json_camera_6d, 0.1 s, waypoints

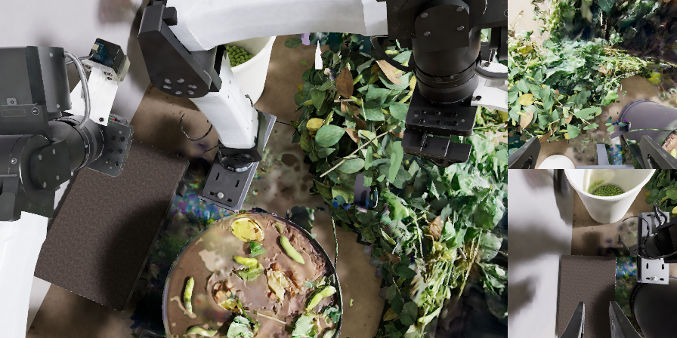R -197 -57 564, 4 -24 97, 94 34 4, 25. L 242 -53 499, 43 39 81, -36 90 -25, 95. Camera 962, -1 -27 -96
{"right": {"position": [-0.197, -0.057, 0.564], "rotation": [0.335, -0.911, -0.240, 0.941, 0.336, 0.040], "gripper": 0.025}, "left": {"position": [0.242, -0.053, 0.499], "rotation": [0.831, 0.186, -0.524, -0.358, 0.900, -0.247], "gripper": 0.095}}

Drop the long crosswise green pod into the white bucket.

{"right": {"position": [-0.190, 0.053, 0.544], "rotation": [0.181, -0.982, 0.051, 0.983, 0.180, -0.028], "gripper": 0.026}, "left": {"position": [0.242, -0.053, 0.499], "rotation": [0.831, 0.186, -0.524, -0.358, 0.900, -0.248], "gripper": 0.095}}
